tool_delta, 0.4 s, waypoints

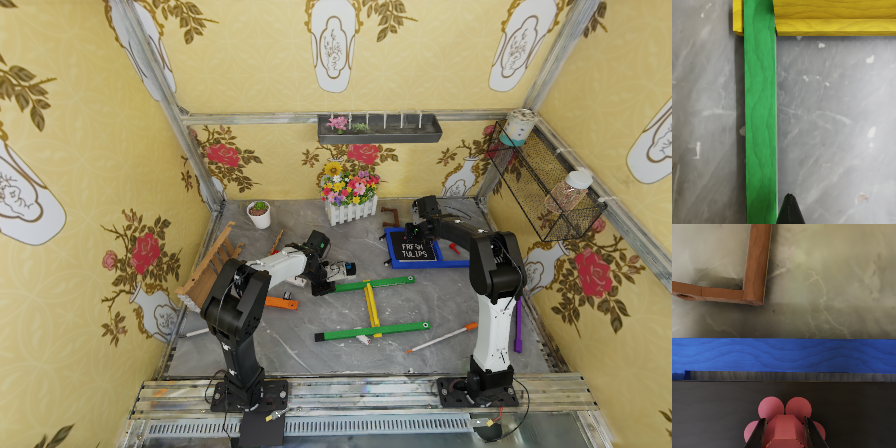R 275 838 656, -12 86 50, 99 11 5, 22. L -23 838 438, 42 91 5, 11 0 -99, 0. Camera 889, -1 76 65, 100 1 0

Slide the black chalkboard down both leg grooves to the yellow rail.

R517497467500499501478 L500500500500500500500
